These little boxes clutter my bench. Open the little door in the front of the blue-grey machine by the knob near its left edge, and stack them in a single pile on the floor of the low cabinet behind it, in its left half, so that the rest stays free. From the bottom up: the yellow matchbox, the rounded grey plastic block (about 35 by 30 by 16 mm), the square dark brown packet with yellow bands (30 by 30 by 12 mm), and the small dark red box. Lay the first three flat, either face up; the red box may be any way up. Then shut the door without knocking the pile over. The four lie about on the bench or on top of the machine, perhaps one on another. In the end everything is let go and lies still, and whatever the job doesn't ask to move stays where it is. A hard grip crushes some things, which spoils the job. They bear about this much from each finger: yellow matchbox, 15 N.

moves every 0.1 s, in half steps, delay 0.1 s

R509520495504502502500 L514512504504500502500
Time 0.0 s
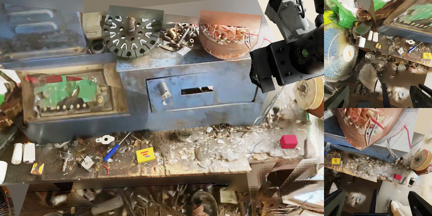C555 R545598337487587547596500527092 L411599299485587548596501529092

R519540491506506501500 L528526510508502501500
R530564480511510500493 L553544514515500505500
R536572472517510501493 L570550515522498505500
R543586466519512502491 L584560513526496505494
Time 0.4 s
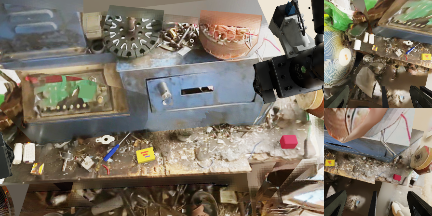C555 R550610336490585552598499520086 L419607303486583554597501523092

R543594466521512502494 L583570514526492505494
R543606466520510504491 L587582516526490505494
R543612466520510504494 L585588520527488503500
R543618466520510504491 L583590519529486504495
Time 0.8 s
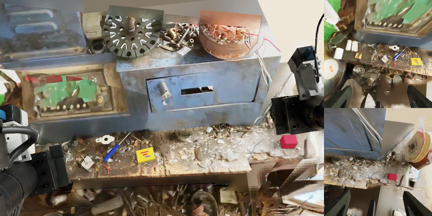C555 R561631330498577564600497506074 L441623309488571569599500517083

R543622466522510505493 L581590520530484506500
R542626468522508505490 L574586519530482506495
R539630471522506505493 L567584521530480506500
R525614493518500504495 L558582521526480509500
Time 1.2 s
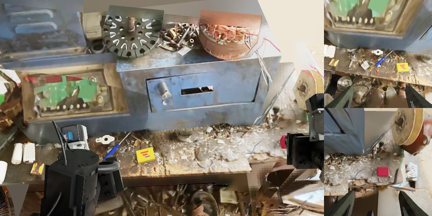C555 R571651325506570571600498494063 L457636314489559580599498515078

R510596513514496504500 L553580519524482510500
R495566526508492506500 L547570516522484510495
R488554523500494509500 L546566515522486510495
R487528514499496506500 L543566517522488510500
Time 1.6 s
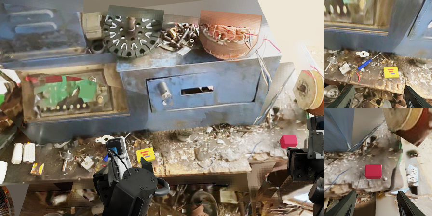C555 R574665328507565576600497494061 L471650318486547587599498517074

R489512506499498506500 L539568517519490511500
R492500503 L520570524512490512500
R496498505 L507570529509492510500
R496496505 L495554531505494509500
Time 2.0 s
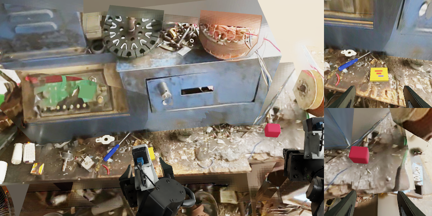C555 R573667329505566575600499494061 L478662323483538591598497519074

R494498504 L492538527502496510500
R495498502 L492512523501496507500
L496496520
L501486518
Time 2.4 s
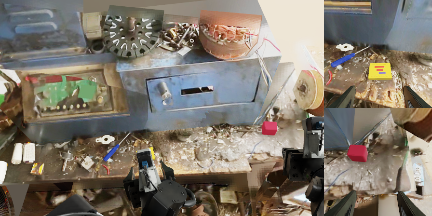C555 R573667329504566575600500494061 L477668324482538590598501519074

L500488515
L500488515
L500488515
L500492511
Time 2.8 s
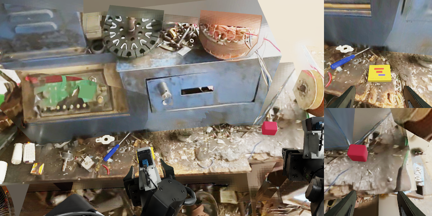C555 R573667329504566575600500494061 L477667326481538591598501520074

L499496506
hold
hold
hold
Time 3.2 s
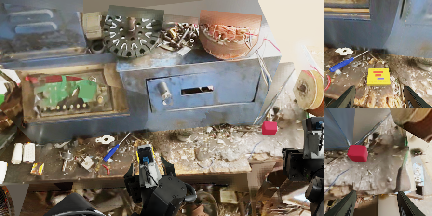C555 R573667329504566575600500494061 L478667326481537591598501520074

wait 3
R487498514503502499500 L498512510
R475498528505504498500 L493522521
R464500543506512501500 L490538533
R462508547504522502500 L493544541
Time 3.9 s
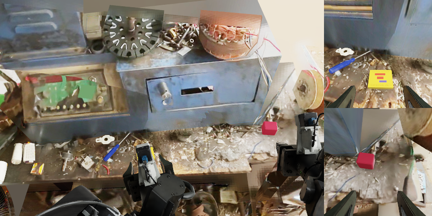C555 R567664335501559581600498500061 L475669330478536591597501523074

R475524548501528503500 L499538537497506501495
R493540547498532504500 L502528529497508501495
R516554539495530502500 L508512517498508499495
R524560535491524500500 L511508509499508497495
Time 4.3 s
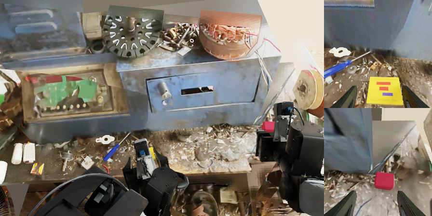C555 R559668345504556583600501495061 L474675335477536590597502523068

R528546532492518499495 L512504503499508497495
R521526537496512498495 L510504502499506497495
R518500538503510497495 L508502501499506497495
R516494533504508495495 L508502501499506497495
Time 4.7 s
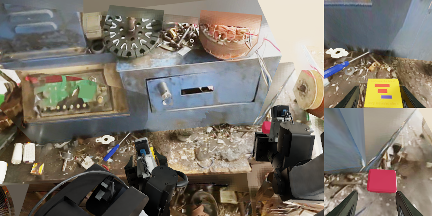C555 R561675347507560579599501490055 L474675336479536591598502522060

R514492523504508495495 L506502501499504497495
R514492523503506497495 L504502500498502499495
R513490521503506497495 L503502499500502500495
R513490521503506497495 L501500498500500500495
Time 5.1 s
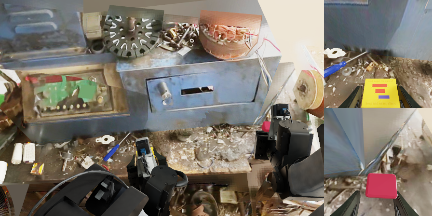C555 R561676348508560580599501489048 L475675336481537591598501520053

R513490521503506497495 L501502498500500500495
R513490521503506497495
R511492516502506496495
R508498508501504498495
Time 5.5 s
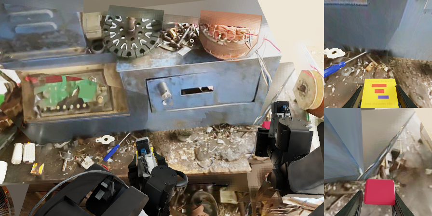C555 R562674350510558581599500487040 L475675336481537591598501520048

R506502502498502499495
R503504499498500499495
R502500501500500500495
hold
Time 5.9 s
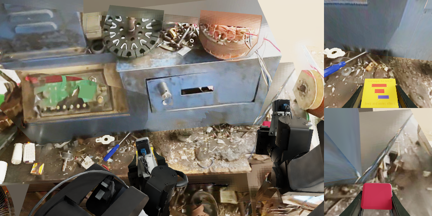C555 R563674350511559580599500487036 L475675336481537591598501520048

hold
R501482498500500500495 L499480497500500500495
R500462500500500500508 L498460499500500500495
R487442484503486499500 L477428492500506500495
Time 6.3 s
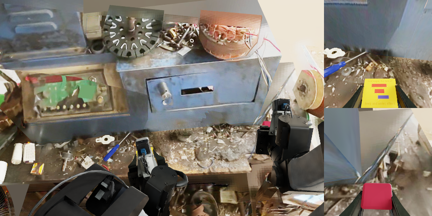C555 R563674349510562578599500487036 L475675335480538590598503520047

R476426474507474499500 L458400491506512496495
R441432459511448500500 L425386483511522496495
R410450446509428500500 L408396475507532499508
R369478445506416501500 L417418470503538503500
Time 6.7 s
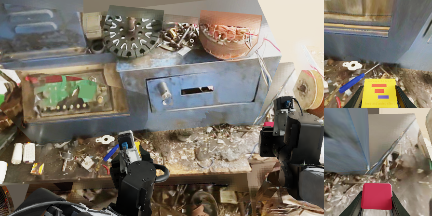C555 R557663343498561579600500503036 L461659333484536592599500517047

R340500448504414502500 L439428474503542503500
R323514456501416503500 L472448479503540503500
R327520457499424502500 L488460482504536502500
R336522461499430502500 L506478485504528502500
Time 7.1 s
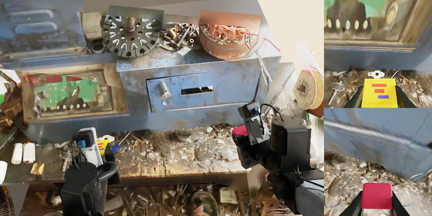C555 R531662339464559572589499545036 L449649331495534594600500505047

R343520464497434501500 L512488488502520501500
R359512473499442502500 L514496489502514501500
R371498485505446504500 L507494490502508501500
R404514491507460505500 L502494490
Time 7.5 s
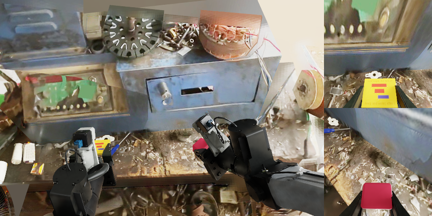C555 R507666334443561555570501571036 L451649330502535594600500498047

R432536490505470504500 L501492492
R464544487500480500500 L501492494
R480536485498486499500 L500496496
R488514488502490501500
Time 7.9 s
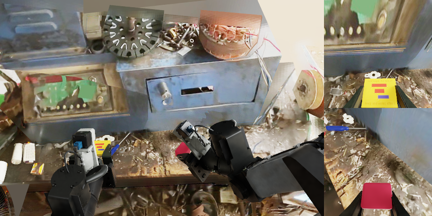C555 R500673335438560551563500577036 L451648329503533594600500497047

R489504486503492503500
R490502487501492503522
R494506484499492502522
R495508482497492501511
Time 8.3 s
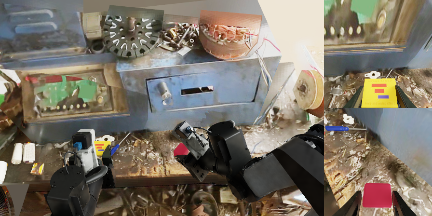C555 R500673335437559551563499578057 L451648329503533594600501496047

R495506482499492502500
R494504484499492502500
R495504482500492500500
R496506483498494499500
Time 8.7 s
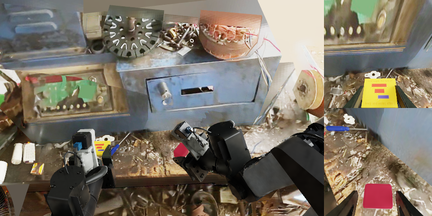C555 R499673335436558551562500579057 L451648329503533594600501496047

R500506485
R503506488
R501504492
hold
